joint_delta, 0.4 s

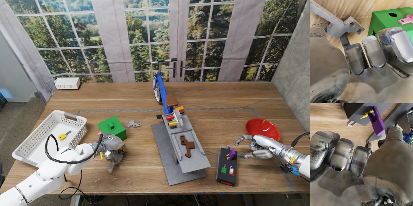R joints -62 -45 7 -74 -3 40 39, 493 -304 107, 0 71 -70, -100 0 -1, 39, tips -40 -141 239, -37 -190 240, -11 -149 138, 9 -149 135, 27 -154 126. L joints 61 67 22 -116 39 2 -20, 476 226 31, 2 0 -100, 99 -17 2, 26, tips -53 150 232, -52 184 232, -27 152 133, -6 155 129, 17 164 122. Camera 30 38 850, 70 4 -71, 5 -100 0

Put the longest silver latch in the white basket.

R500500500500500500500503t500499500i500501500 L644579356417422656494474i500500500
